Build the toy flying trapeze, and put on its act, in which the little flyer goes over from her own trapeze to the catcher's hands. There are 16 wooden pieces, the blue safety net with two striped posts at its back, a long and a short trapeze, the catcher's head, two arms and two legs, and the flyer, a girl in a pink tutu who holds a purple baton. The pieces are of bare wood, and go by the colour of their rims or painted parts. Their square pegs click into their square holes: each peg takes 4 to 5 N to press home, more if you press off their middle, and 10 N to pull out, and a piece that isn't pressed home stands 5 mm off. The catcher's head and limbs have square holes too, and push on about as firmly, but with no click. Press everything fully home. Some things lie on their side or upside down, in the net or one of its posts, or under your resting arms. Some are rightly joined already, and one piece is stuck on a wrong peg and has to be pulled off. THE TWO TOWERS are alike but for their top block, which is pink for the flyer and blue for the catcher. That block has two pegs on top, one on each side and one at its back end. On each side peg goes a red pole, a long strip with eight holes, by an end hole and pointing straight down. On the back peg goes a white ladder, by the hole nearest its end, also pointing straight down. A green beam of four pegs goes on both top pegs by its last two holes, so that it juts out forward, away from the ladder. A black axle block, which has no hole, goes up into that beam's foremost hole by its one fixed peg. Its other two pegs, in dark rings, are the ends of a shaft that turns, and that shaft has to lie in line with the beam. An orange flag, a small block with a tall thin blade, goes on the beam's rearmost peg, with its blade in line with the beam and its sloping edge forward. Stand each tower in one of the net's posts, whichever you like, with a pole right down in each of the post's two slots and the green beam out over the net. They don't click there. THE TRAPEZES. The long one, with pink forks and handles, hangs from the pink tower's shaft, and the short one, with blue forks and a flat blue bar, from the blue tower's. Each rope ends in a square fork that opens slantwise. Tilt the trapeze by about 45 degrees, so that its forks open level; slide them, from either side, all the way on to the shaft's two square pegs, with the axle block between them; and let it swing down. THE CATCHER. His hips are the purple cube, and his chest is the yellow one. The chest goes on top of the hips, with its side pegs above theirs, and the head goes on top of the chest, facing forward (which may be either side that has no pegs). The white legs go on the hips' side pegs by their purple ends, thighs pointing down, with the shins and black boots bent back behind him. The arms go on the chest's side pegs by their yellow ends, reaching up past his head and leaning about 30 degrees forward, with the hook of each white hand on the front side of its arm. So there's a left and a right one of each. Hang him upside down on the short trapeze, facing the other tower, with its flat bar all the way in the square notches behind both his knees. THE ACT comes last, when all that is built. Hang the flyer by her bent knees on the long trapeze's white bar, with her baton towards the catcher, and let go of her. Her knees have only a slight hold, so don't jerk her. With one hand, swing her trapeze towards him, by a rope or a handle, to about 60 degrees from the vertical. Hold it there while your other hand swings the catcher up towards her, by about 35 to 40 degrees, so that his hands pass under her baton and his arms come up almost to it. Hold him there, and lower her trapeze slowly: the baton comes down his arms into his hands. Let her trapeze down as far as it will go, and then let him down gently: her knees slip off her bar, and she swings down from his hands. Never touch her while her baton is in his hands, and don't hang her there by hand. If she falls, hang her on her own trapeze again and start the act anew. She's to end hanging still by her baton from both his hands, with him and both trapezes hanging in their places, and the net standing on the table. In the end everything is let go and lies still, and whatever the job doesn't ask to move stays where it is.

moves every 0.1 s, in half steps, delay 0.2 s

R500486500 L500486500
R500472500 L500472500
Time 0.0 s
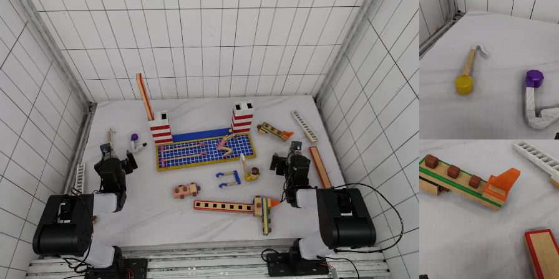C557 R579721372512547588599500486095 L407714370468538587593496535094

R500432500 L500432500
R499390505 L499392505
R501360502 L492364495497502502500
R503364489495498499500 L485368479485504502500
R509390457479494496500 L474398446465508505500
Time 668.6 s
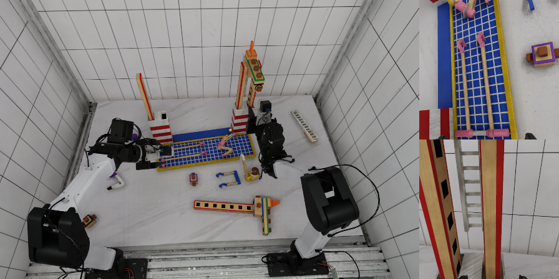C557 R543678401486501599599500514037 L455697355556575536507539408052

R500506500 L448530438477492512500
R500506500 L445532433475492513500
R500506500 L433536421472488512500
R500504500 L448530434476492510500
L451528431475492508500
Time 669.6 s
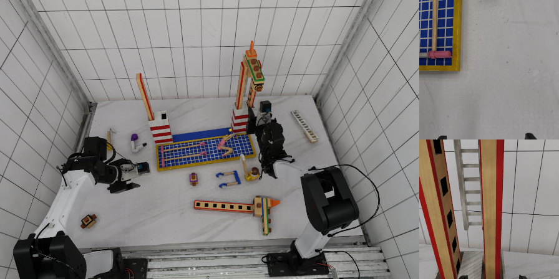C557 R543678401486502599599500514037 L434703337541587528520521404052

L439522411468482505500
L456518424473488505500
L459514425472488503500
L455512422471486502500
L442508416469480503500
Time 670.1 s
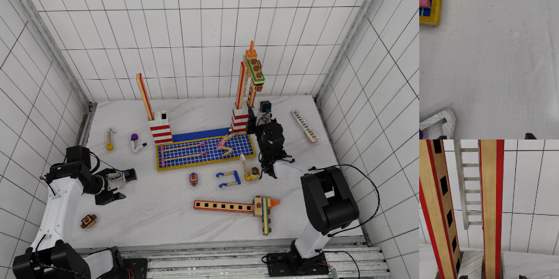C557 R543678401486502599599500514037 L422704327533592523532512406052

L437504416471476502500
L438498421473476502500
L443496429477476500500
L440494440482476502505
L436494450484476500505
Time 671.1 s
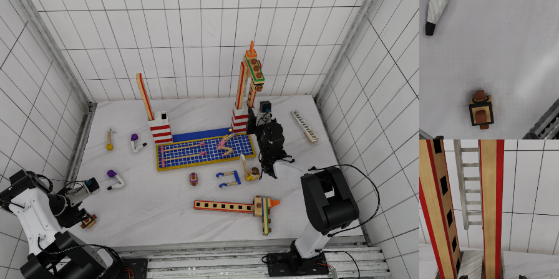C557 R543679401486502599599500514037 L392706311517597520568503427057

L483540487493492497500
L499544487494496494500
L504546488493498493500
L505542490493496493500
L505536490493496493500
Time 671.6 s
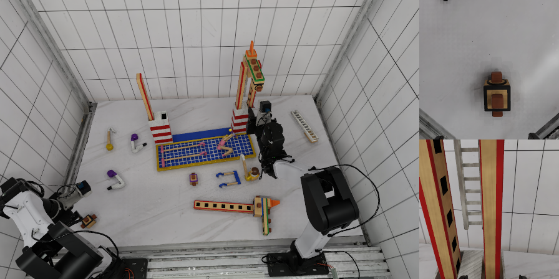C557 R543679401486502599599500514037 L387712310514597520571504430057

L507532489493496493500
L510530489492496491500
L513530487494496490500
L515530486494498490500
L517526485493498488500
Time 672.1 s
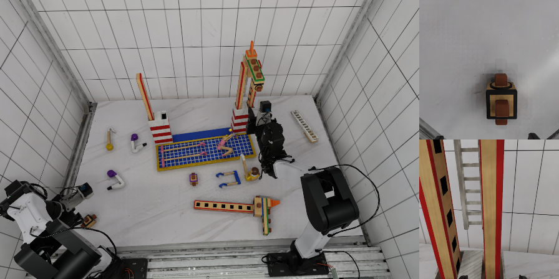C557 R543679401486502599599500514037 L386716311513597520572505430057

L515520486494498490500
L515514486494498490500
L517512485493498488500
L517512485493498488500
L517512485493498488500
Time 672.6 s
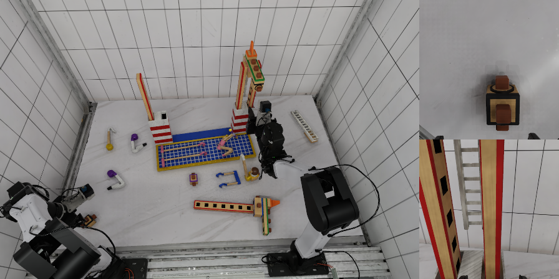C557 R543679401486502599599500514037 L386718311513597521572506430057

L517512485493498488500
L518510484493498488500
L518510484493498488500
L519510486494498490500
L518508487494498490500
L518508487494498490500
L516506488494498490500
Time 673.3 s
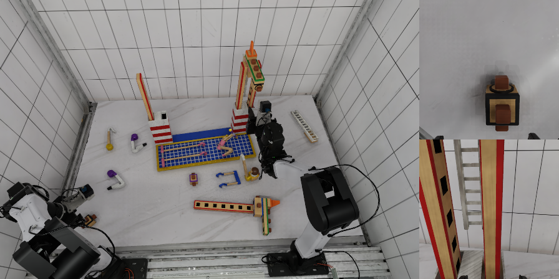C557 R543679401486502599599500514037 L386718311513597520572505431057

L516506488494498490500
L516506488494498490500
L516506488494498490500
L516506488494498490500
L514504489495498491500
L512502493497498495500
L507502496
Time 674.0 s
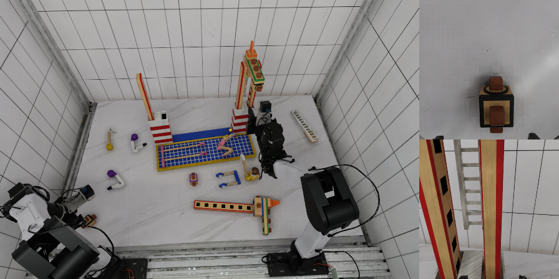C557 R543679401486502599599500514037 L388719310516597518572501431057

L505502497
L505500497
L505500497
L503500498
L504500500
L503500498
L503500498
L504500500
L503500498
L503500498
L503500498
L505512501
L509522504
L511536510503500501500
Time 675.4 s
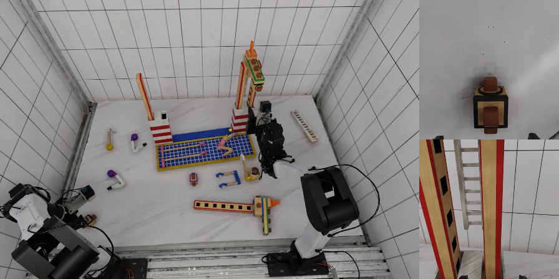C557 R543679401486502599599500514037 L388719309517597517573500432057

L506540517507500503500
L501534521508502505500
L497528523508502505500
L496522524508502505500
L498516520507502503500
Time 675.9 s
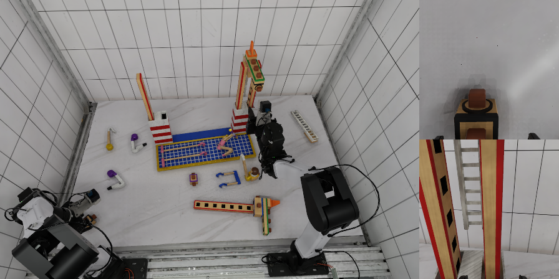C557 R543679401486502599599500514037 L390726309517597517574499432057

L500516519505502501500
L502514518505502501500
L503516517
L503518517
L503518517
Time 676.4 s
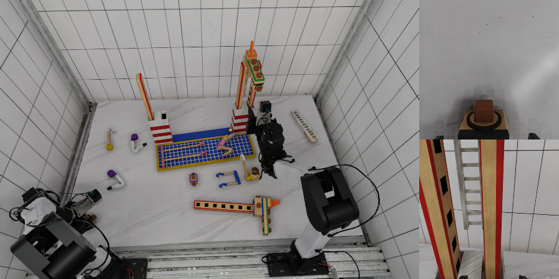C557 R543679401486502599599500514037 L391730310517597517574499433057

L502512515
L501506513505502501500
L499502514505502501500
L501502513
L503502512
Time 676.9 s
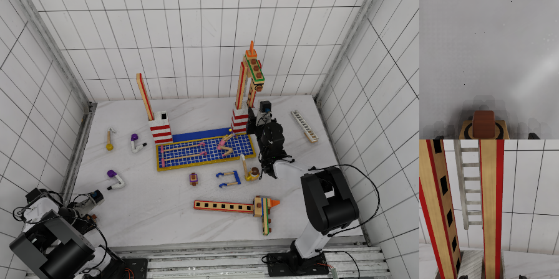C557 R543679401486502599599500514037 L390732310516597518574500433057

L505500511
L504500510
L502500508
L501500506
L501500506
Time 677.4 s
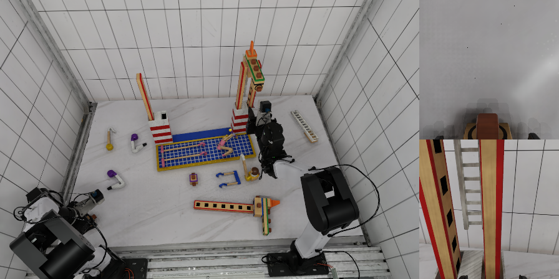C557 R543679401486502599599500514037 L391732311516597519574501433057

L501500506
L501500506
L502502503
hold
hold
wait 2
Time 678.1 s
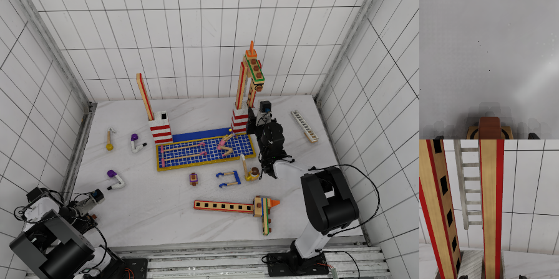C557 R543679401486502599599500514037 L391732312516597519574501432057

L501500502500500500460
L501500502500500500460
L500500500500500500462
L500500500500500500470
L500500500500500500470
L500500500500500500470
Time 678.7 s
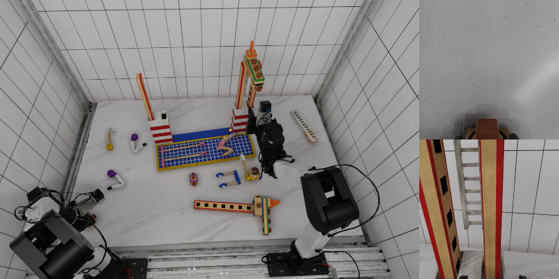C557 R543679401486502599599500514037 L391732312516597519573501432030

L500484500
L500468500
L500450500
L497432502
L486422499506500506490
L479422492506500506490
R502494492 L494416490508496502490
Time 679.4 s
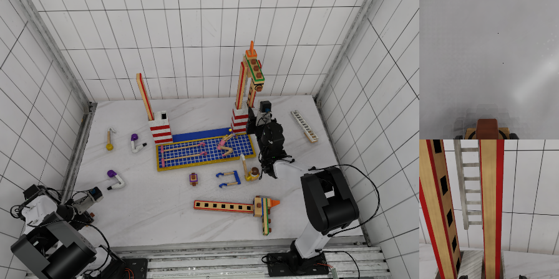C557 R543679401486502599599500514037 L390725312516597520573502432030

R505488485501500502500 L510408489510492496490
R508482479 L525404492511492495490
R511458465506504506500 L549416500511486487490
R516438453511508510500 L568434508507480481490
R517428443512512512500 L586448513506476475490
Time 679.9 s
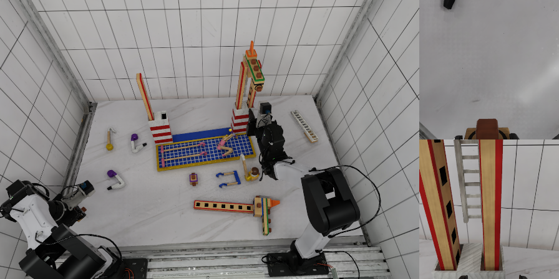C557 R543678398486502599599501514037 L392709312515595528577507436030

R516444457508510509500 L567458513505480481490
R517446455509512511505 L564466517504474479490
R516450450508514514505 L569474521503470477490
R515446437509514515500 L582476527502468476490
R516450453510512513500 L562482521502472480490
